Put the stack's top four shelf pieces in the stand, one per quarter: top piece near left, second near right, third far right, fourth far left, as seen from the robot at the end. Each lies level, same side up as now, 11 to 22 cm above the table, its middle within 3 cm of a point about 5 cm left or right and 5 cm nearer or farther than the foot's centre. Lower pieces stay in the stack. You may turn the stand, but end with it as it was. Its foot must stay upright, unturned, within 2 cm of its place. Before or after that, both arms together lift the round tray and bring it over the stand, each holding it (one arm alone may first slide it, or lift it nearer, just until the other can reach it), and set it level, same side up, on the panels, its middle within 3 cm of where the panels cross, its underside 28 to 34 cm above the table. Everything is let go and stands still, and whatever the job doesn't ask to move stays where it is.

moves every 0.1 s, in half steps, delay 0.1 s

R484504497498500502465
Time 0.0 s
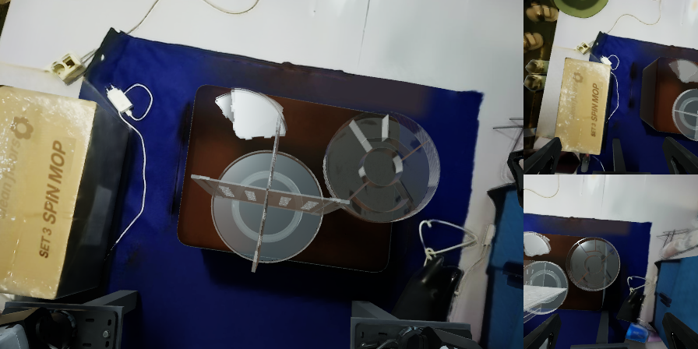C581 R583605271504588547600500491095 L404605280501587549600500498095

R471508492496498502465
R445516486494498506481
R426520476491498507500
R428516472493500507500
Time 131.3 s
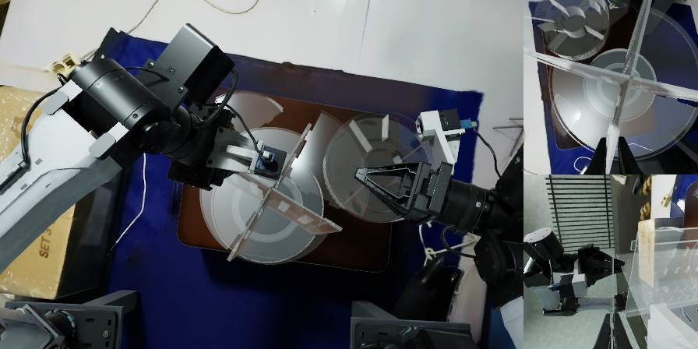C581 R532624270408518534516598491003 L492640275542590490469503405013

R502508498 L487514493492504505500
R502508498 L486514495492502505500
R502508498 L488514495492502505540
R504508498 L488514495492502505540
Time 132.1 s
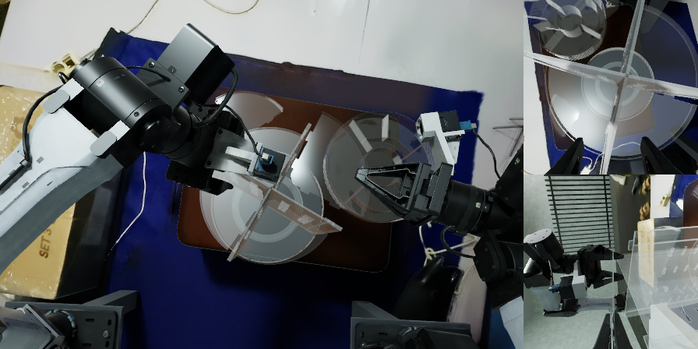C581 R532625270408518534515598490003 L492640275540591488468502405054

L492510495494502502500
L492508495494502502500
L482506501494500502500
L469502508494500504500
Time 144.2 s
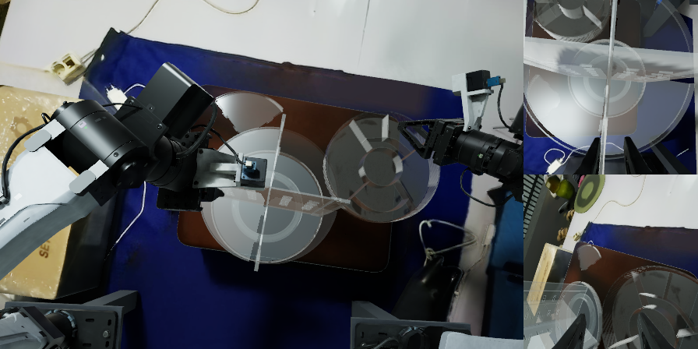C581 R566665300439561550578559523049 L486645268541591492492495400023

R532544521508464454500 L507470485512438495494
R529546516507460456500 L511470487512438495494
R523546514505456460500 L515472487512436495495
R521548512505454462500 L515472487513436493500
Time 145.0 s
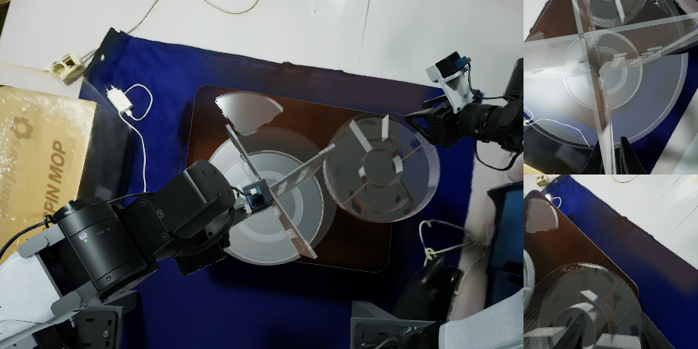C581 R575678310451578538578521559049 L488645254534593512542497409015

R516548503501450468500 L527472494513432491500
R516548501501450468500 L531470494513432493500
R514544497498456472500 L532470499513434493500
R513536493496462476500 L536470503513434493500
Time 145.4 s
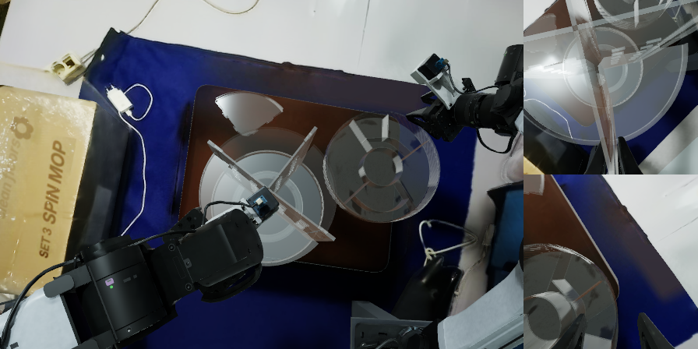C581 R578685314457585531565505576049 L491645249528594521565499424012

R507524489495474486500 L534472507515440493500
R503514484493484491500 L531472509515444493500
R499508482490492497500 L529472512515450493500
R497508482490496499500 L527470514515456493500
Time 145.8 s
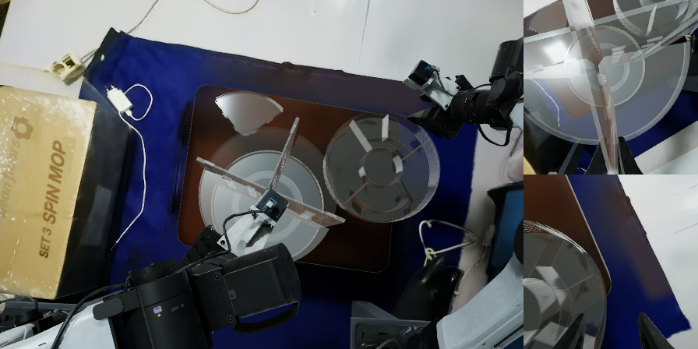C581 R580688314461588528555498583049 L496645246519594528581501442012

R495506484490496501500 L521470516515462493500
R495506486490498503500 L519472516515468493500
R495504486490498503500 L513472515515476493500
R495506486490498503500 L511474515515482493500
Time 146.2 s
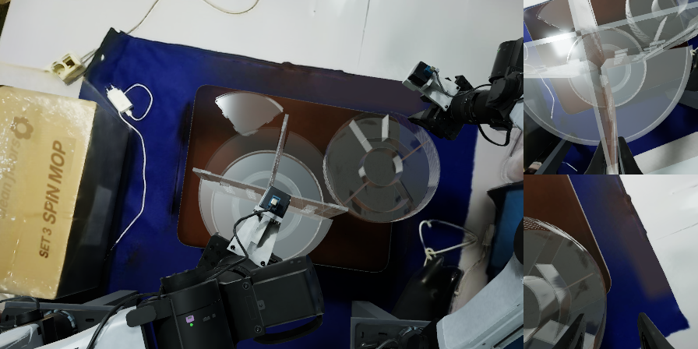C581 R580688314462588528554497584049 L499645246514594531589501455012

R495506486490498503500 L511472515515486493500
R495506484490498503500 L511472515515490493500
R495506484490498503500 L513472515515494493500
R495506484490498503500 L511474515514496495500
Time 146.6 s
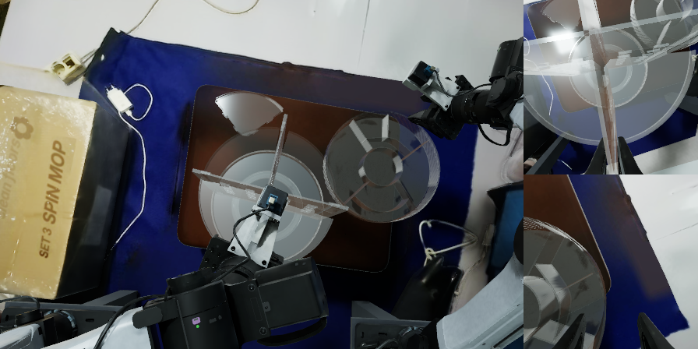C581 R580688314462588528554497584049 L499645246513594532591501459012

R495506484490498503500 L513474515514496495540
R495506484490498503500 L513474515515496493540
R495506486492498503500 L513474515515496493524
R497504490494500502500 L511472515515496493500
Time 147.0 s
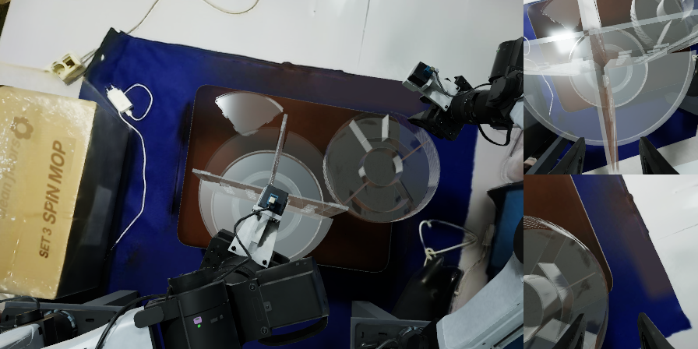C581 R579688313461588526554499584049 L499645246513594532591501459052

R498502494 L511474515515496493500
L511474515515496493500
L511474515515496493500
L511474515514496495500
L508470503514496495500
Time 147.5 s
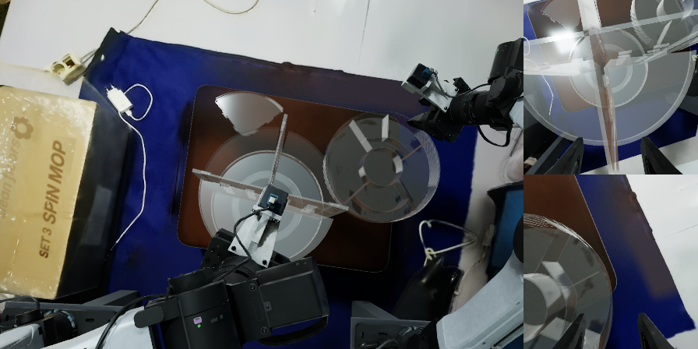C581 R579689313461589524554501584049 L499645246513594532591501459054

L503470488512496495500
L497468464512496495500
L490464451510496495500
L486462455511496493500
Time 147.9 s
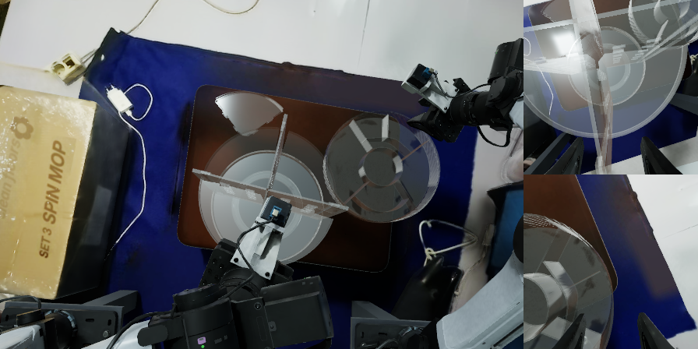C581 R579689312460589524554501584049 L500644242513593534591502459054

L481458464511494493500
L480462476511492493500
L480468480510492495500
L483472485510494495500
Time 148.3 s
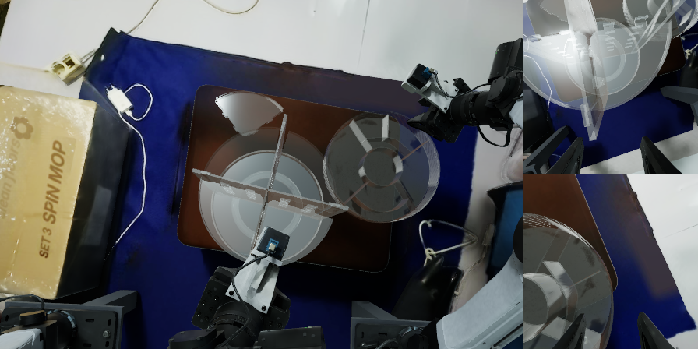C581 R579689312460589524554501584049 L499641234514593534591502458054

L485472489510494495500
L487472493510494495500
L486472495510494495500
L486472495510496495500
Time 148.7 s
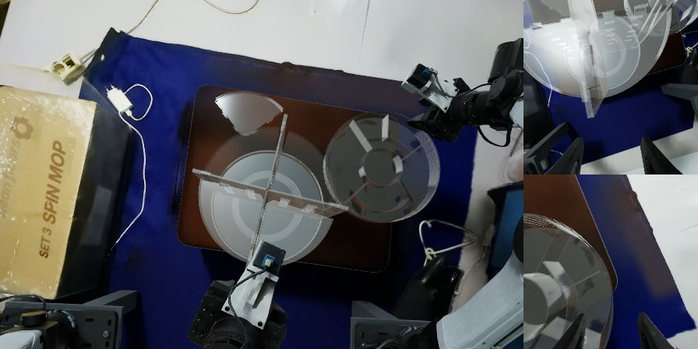C581 R579689312461589524554501584049 L497641230513593534591502459054

L489470493509496493500
L490470497509496493500
L492470503509496493500
L493472507511496493500
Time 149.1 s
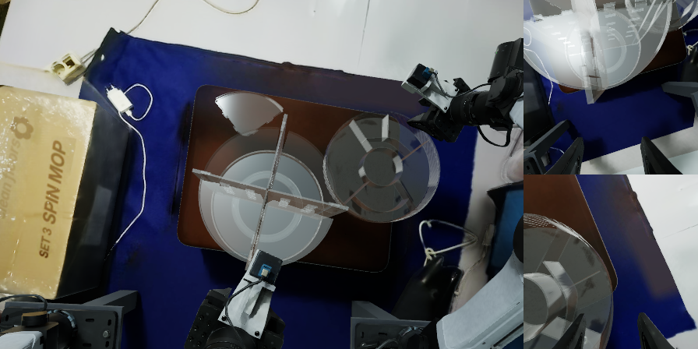C581 R579689312461589524554501584049 L496640228512593534592503460054

L495472508511498493500
L497472508511498493500
L497472510509498493500
L497472510509498493500
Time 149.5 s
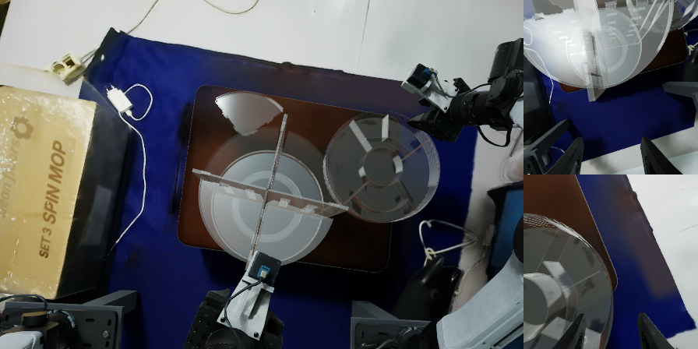C581 R579689312461589524554501584049 L496640228512593535592503460054

L497472510509498493500
L497472510509498491500
L499472510509498491500
L499472510509498491500
L499474510509498493500
L499474510509498493500
L499474510509498491500
L499474510509498491500
L499474510509498491500
L499474510509498491500
L499474510509498493500
L499476508509498493500
L500486506506498494500
L502490504
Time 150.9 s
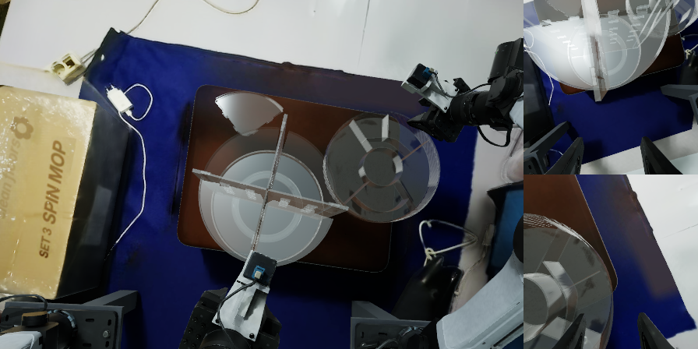C581 R579689312461589524554501584049 L496638228514592537592502461054

L502492502
L502492502
L502492502
L502492502
L502492502
R496512502 L502492502
R490524505 L502492502
R483544511 L502494502
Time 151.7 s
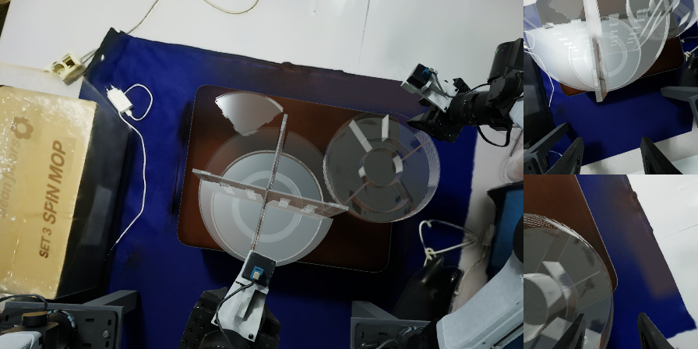C581 R579689312460589524554501584049 L495637229514591538592502461054

R481558513
R487562509
R494562506
R500550502
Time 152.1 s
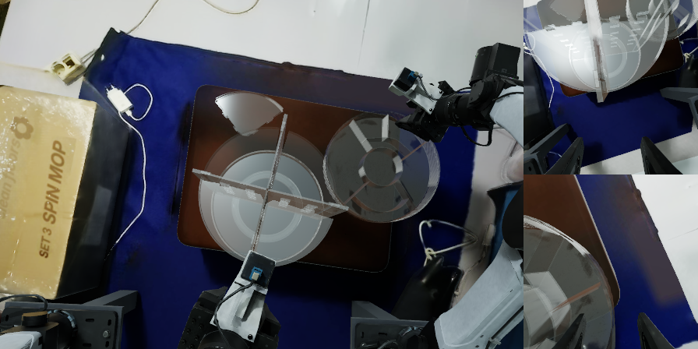C581 R576698314460589523553502585049 L495637229514591538592502461054

R502544498
R500530496500500500460
R500518494500500500460
R501510492500500500472
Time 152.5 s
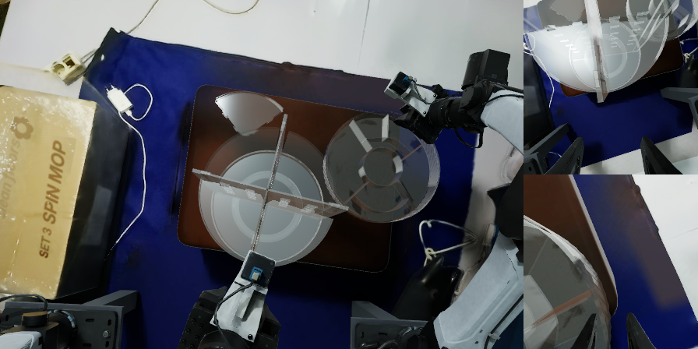C581 R576703315460589523553502585018 L495637229514591538592502461054

R500506494500500500492
R500506494
R500506494
R500506494
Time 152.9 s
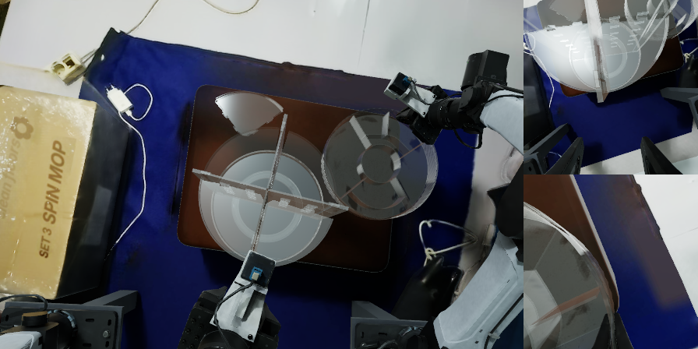C581 R576703315460589523554502584004 L495637229514591538592502461054

R500506494 L502482496498508498495
R500506494 L503464492496516496495
R500506494 L513442489495530492500
R500506494 L517430485491542491500
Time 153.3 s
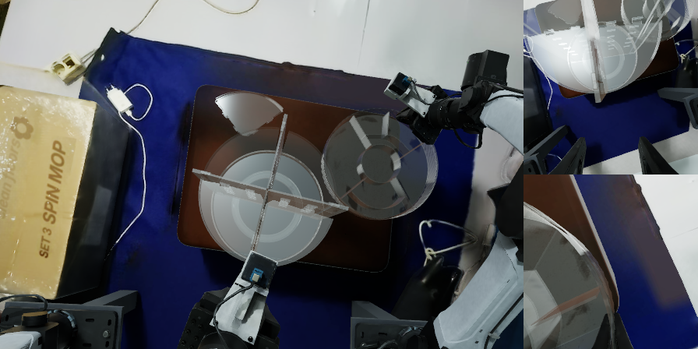C581 R576703315460589523554502584004 L496634229518591538591499459050

R508478501 L537448489491550493500
R513450509500502500497 L555470494494554496500
R515446513 L548494500496544500500
R518426503502506502497 L568510501498544498500
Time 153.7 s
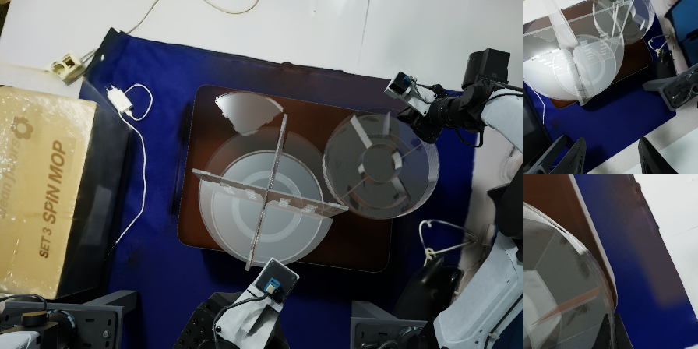C581 R577703316462589523553501585004 L501623228532589532580492441050

R521412488502508504497 L586522505498546496500
R522408480500508504497 L586524507498542496500
R531398468502512504497 L596522510499544492500
R534400453502516504497 L602518510499548488500
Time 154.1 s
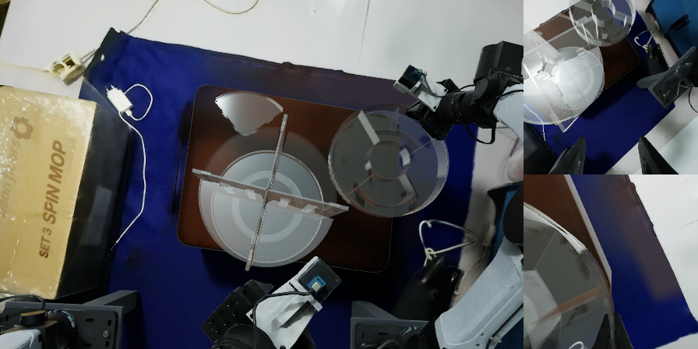C581 R580696315463590524556501583004 L510624229538589526569492428050

R528414446500516506497 L596514510499544488500
R531420438500518506497 L598516510501544488500
R533422436502522506497 L600516508501546486500
R531426434502522506497 L598516508501544486500
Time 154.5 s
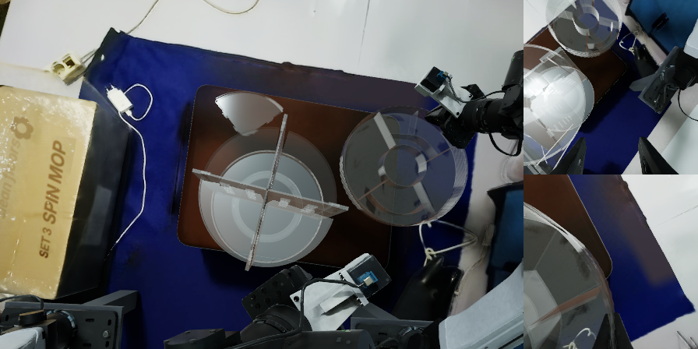C581 R586687308465590527561500579004 L521626231546587519554490416050

R533422434502524506497 L600518510501546486500
R535422437502524506497 L602518510501548486500
R529426436502522506497 L598516510499546486500
R527428432502522506497 L600518510501548486500
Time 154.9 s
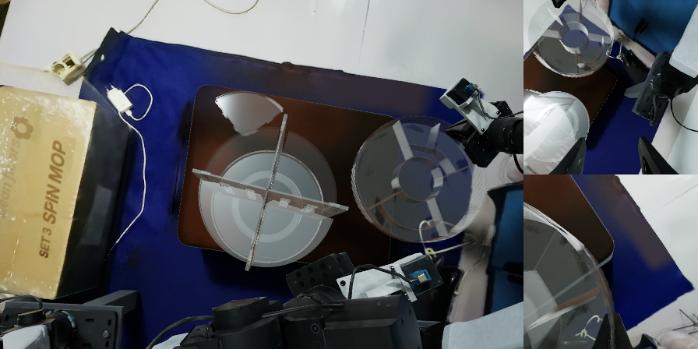C581 R593679299468590531570500572004 L534627234553584512537490408050

R526430430502522506497 L602520510501550486500
R519438437500520506497 L592520507501546486500
R512446449500516506497 L590532505501548486500
R503456458499514508497 L588542505501550488500
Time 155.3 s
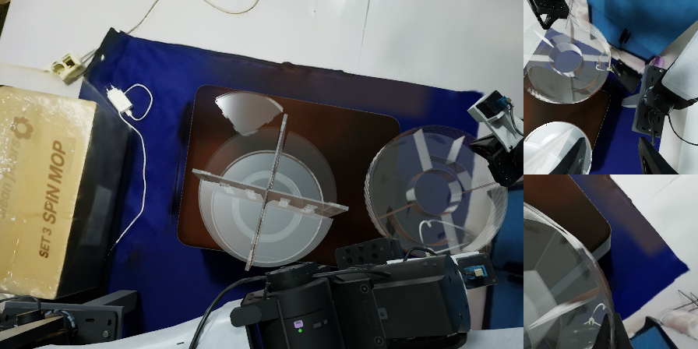C581 R599672291472590534576499565004 L547628236559581503518490402050

R497466466499510508497 L580540502501544488500
R492470473499508508497 L572558500501546490500
R491472481502506506497 L563574495503546492500
R489474485502506506497 L563574495503544490500
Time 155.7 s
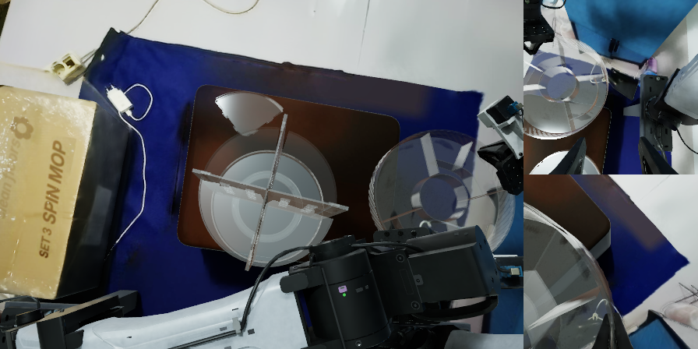C581 R600670288473590534578500562004 L558632238563577494500493400050

R491474487504506506497 L557578494503542490500
R491474487504506506497 L550570496501536488500
R491474487504504506497 L544558496501532486500
R491472489504504504497 L540548497501528486500
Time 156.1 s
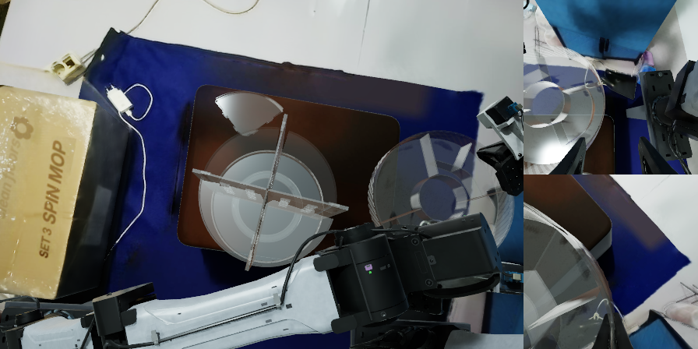C581 R600670287473590534578501562004 L564642237562577486484495401050

R493472489504504504497 L538542499501524486500
R493472489504504504497 L534542499499522490500
R491472489504504504497 L530540500499518490500
R493472489504504504497 L526538500497518492500
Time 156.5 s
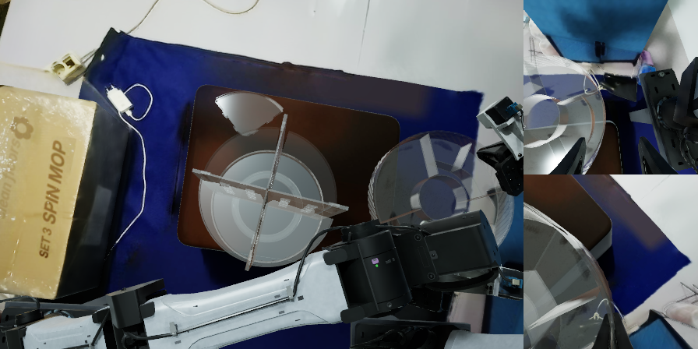C581 R600670287473590534578501562004 L568646236564575483476499403050

R493472489504504504497 L520540500496516494500
R493472489504504504497 L522544502496516494500
R493472489504504504497 L522546502496516496500
R493472489504504504497 L520538502494514494500
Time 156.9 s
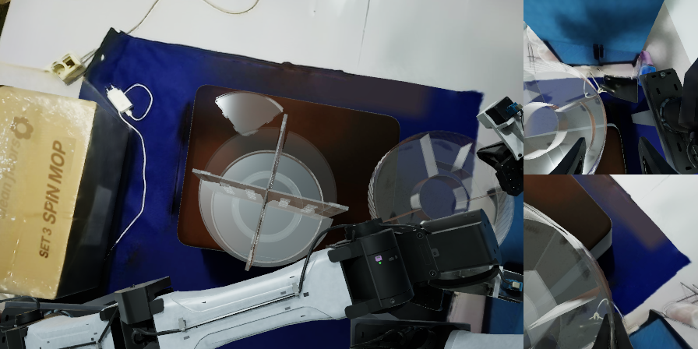C581 R600670287473590534579500562004 L570648236564574482472501404050

R491476491504504506497 L514532501494510496500
R491486493502504506497 L508530501494510498500
R490496497500502506497 L508528501494508498500
R490500499500500506497 L508528501492508497500
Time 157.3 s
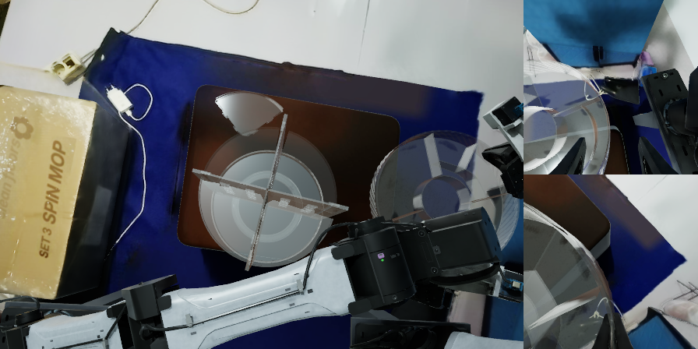C581 R600667286474590536580499560004 L571649236565574481470502405050

R492500501502500506497 L508528501492508497500
R492500501 L508528501492508497500
R492500501 L508528501492508497500
R494498502 L508528501492508497500
R494498504 L508528501494508498500
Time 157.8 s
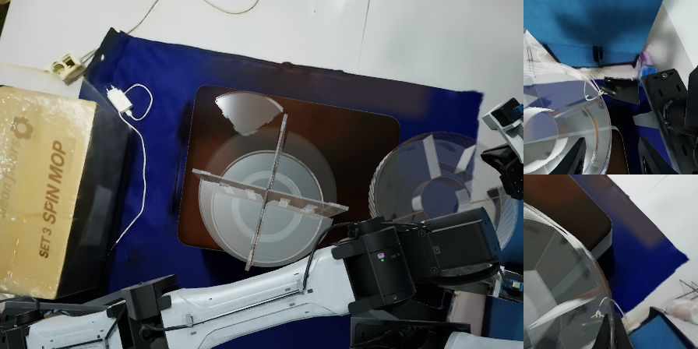C581 R600667286473590535580500560004 L571648236565573480470501405050

R494498504 L506530500494506500500
R494498504 L504530498496504502500
R494498504 L502526496496504502500
R494498504 L502524496
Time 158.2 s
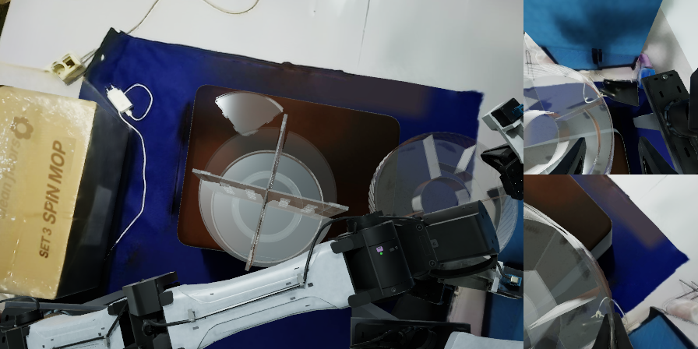C581 R600667285473590535580500560004 L572649237566572479469501405050

R494498504 L500524496
R494498504 L500522496
R494498504 L500518496
R496498504 L502512496
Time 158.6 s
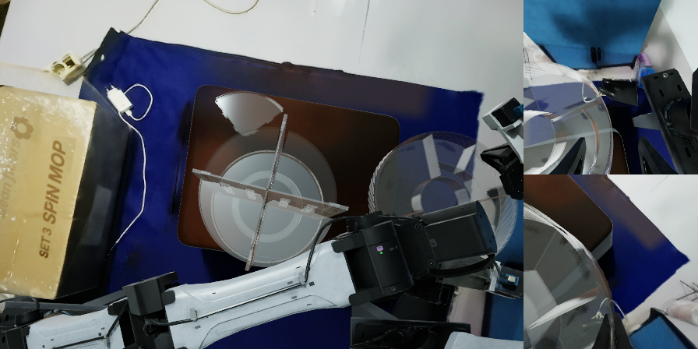C581 R599667286472589535580501560004 L571651237565572478468500405050

L502512496
L502512498
L502512498
L502512498
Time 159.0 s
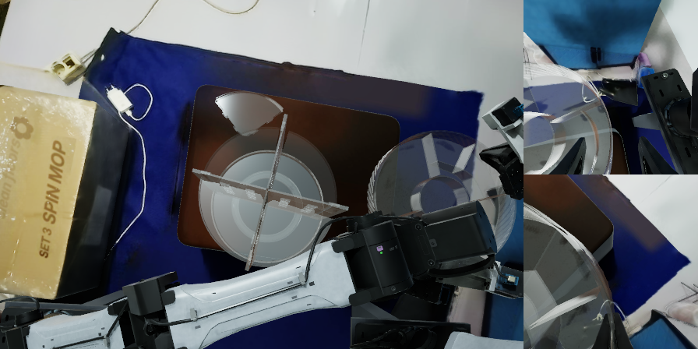C581 R599667286471589536580501560004 L572651237565572478468500405050

L502512496
L502512498
L502512498
L502512498
L508524499
L514538497
L523558494
L529568490
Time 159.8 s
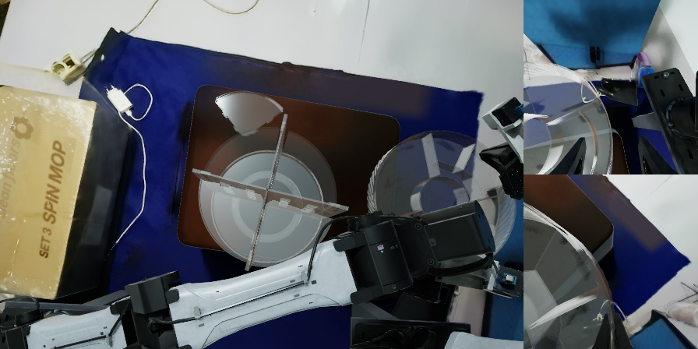C581 R599667286471589536580501560004 L572654236565573477468499405050

L525564490
L521558492
L515546493
L513540493
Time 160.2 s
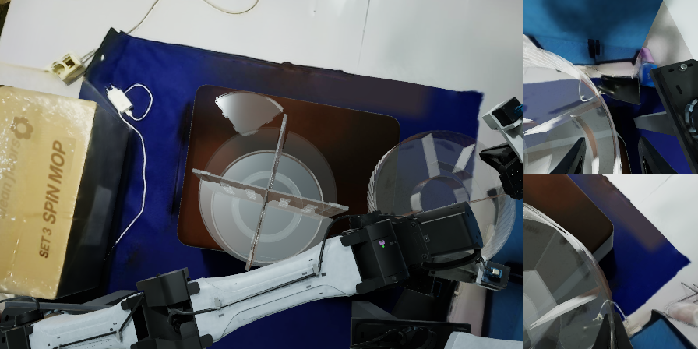C581 R599667286471589536580501560004 L574664237564573477468498405050

L511522493500502496460
L509512491500502496460
L507508491500500498469
L507508493500500498489
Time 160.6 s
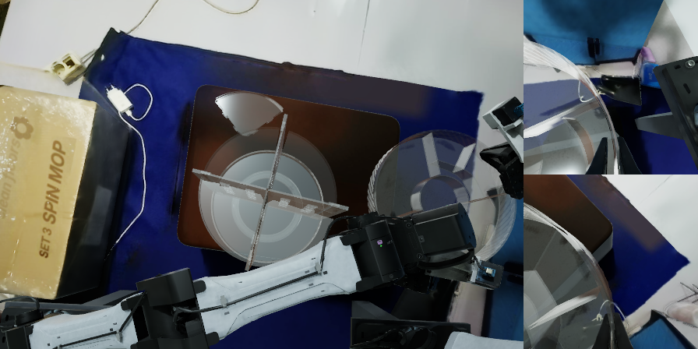C581 R599667286472589537580501560004 L575667237565573477467499406009

L504506494500500500493
L504504494500500500493
L504504494500500500493
R498502496 L504504494
L504504494
R494486494 L497476490
R489472489 L491450487
R479442482498504500497 L477418482500502498493
R472410474498506500497 L464388477500504498493
R463384467498508500497 L450366472500506498493
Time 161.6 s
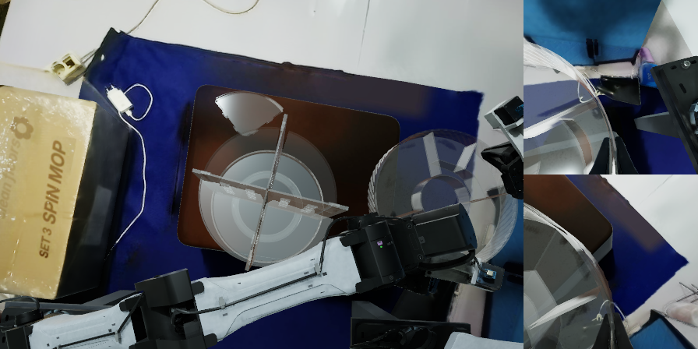C581 R598664286472589537580500560004 L574664236565573476466499406007

R459376465496510498497 L446358468498508498493
R457382462496510500497 L445362465498508498493
R455388460494510500497 L443368461496508498493
R455390460492510499497 L441372461496510498493
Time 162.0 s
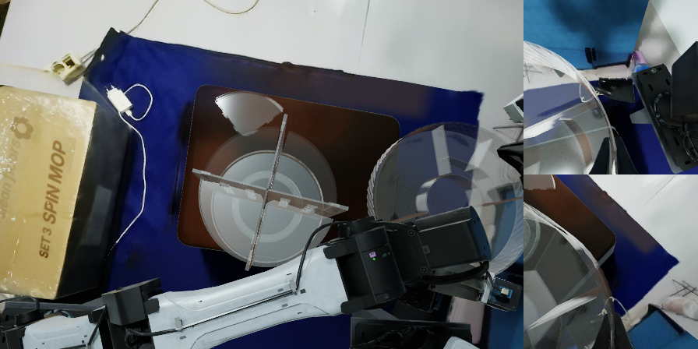C581 R593644282474588540582498557004 L567646234565572475463501407007

R453390458492510499497 L439372461494510498493
R447406464492512501497 L430390468496510500493
R438424467492512501497 L420408470496512500493
R424452478494512504497 L407438479496512502493
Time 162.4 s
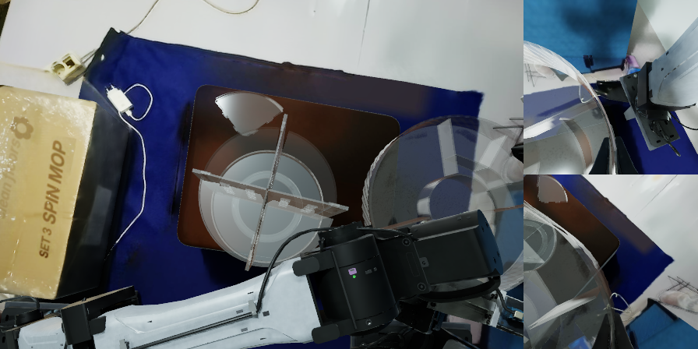C581 R587627279476588540583497555004 L559630231565571474461501408007

R419472489494514502497 L403460486496512500493
R438484495496514502497 L422476492498512498493
R442494501498514500497 L426486498498512498493
R439500505498514500497 L424494502500512498493
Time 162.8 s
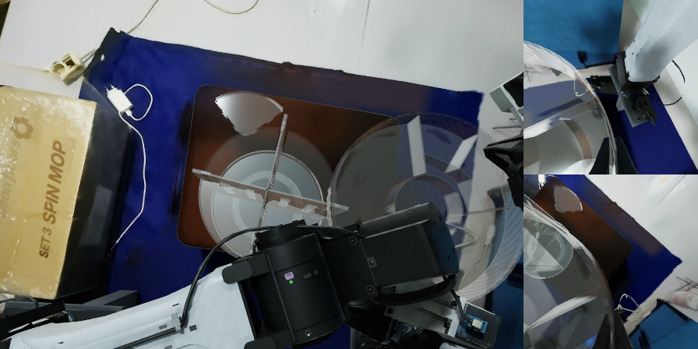C581 R574622277476589539585499553004 L546623230563571471459499409007

R433502509500512500497 L417496503500512500493
R427498510502512500497 L411494505502512500493
R429498512504514500497 L411496505504512498493
R431498513504514500497 L415496505504512498493
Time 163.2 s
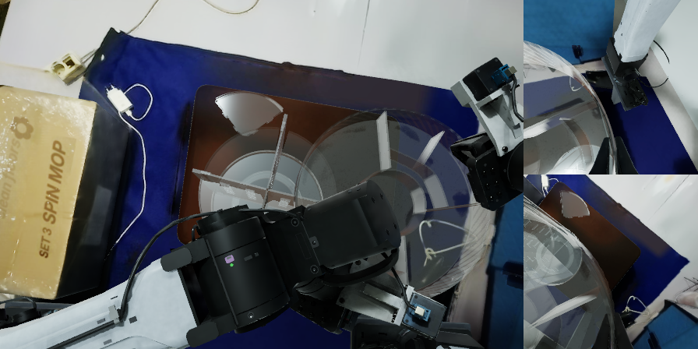C581 R562623278477590537586501551004 L533622232562571467456497410007

R429498514504512500497 L413498507504512498493
R428496516506514500497 L413498509506512498493
R428496518506512500497 L415498511506510498493
R424498522506512500497 L413498513506510498493
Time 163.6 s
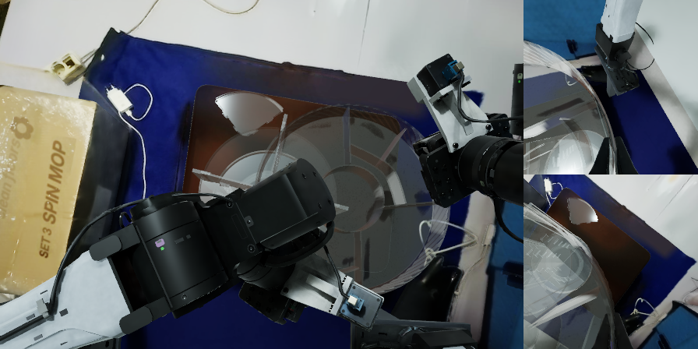C581 R550623279478590537588501548004 L519622234561571464453496412007

R426500524506510500497 L419500514506508498493
R432498527506508500497 L424500516506506498493
R456492527508506499497 L451498512508506499493
R464492525510506499497 L461500511510504497493
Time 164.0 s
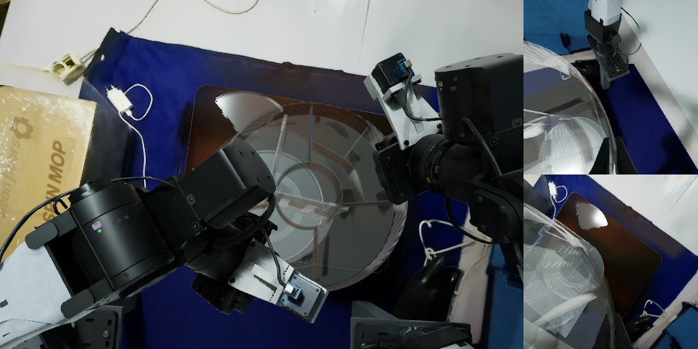C581 R539624279479591536589503545004 L507622235559571461451494413007

R468496526510506499497 L465504509510504497493
R464498527510504499497 L461504509510504497493
R464498529510504499497 L465504511510502499493
R472496528512504499497 L471502510510502499493
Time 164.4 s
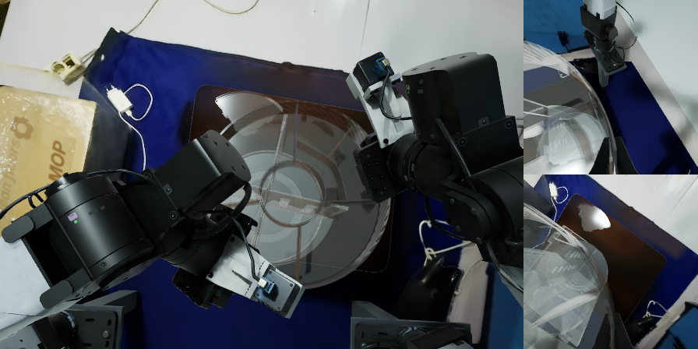C581 R535625280480591536590502544004 L502623236559570460450494414007

R476496526512504499497 L475502508510502497493
R476496526512504499497 L477502508510502497493
R476498526512502499497 L477504508510502499493
R474500528512502501497 L477504508510500499493
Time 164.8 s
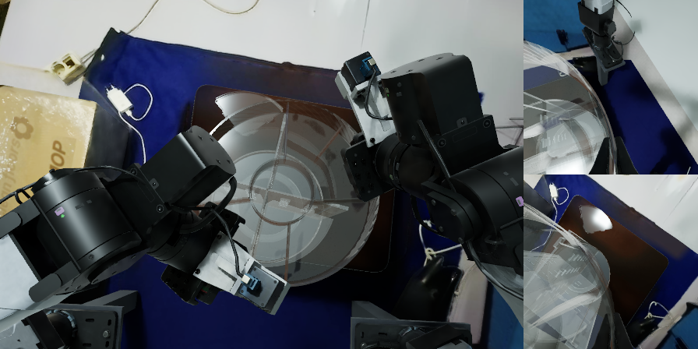C581 R532626280481591536590502543004 L499624237559570460449494414007

R476498526512502501497 L479502506510500499493
R480498524510502501497 L484500505510500499493
R486496525510502501497 L490498505510500499493
R488496525510502501497 L492498505508500499493
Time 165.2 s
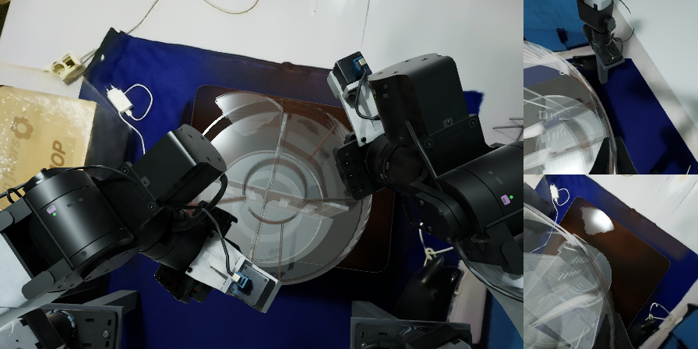C581 R530626281481591537590502544004 L497625237559570461449495414007

R488496525510502501497 L492498505508500499493
R488496525510502501497 L492498505508500499493
R490494525510502501497 L492496505508500499493
R490494523510502501497 L492496503508500499493
R490494523510502501497 L494496504508500499493
R492492521510502501497 L494494502508502499493
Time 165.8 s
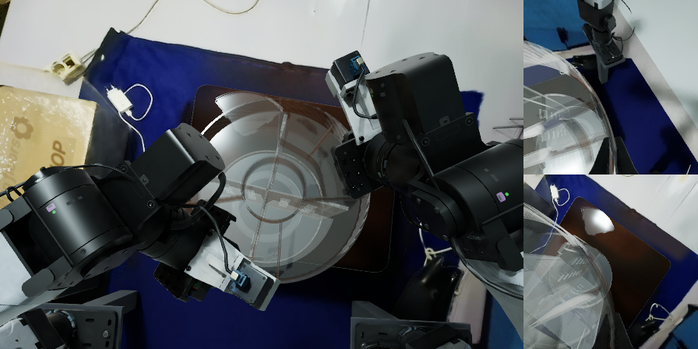C581 R530627281480591537590502544004 L497625237559570461449495414007

R492492521510502501497 L494496502508502499493
R492494521510502501497 L494494502508500499493
R492492521510502501497 L494494502508500499493
R492494521510502501497 L494496502508502499493
R492492521510502501497 L496494502508502499493
R492494521510502501497 L496494502508502499493
R492492521510502501497 L496494502508502499493
R492494521510502501497 L496496502508500499493
R492494521510502501497 L496496502508500499493
R494494522510502501497 L496494502508502499493
R494494520510502501497 L496494502508502499493
R494494520510502499497 L496494502508502499493
R494494520510502499497 L496494502508502499493
R494494520510502499497 L496494502508502499493
R496494520508502499497 L498494502506502498493
R496494520508502499497 L498494502506502498493
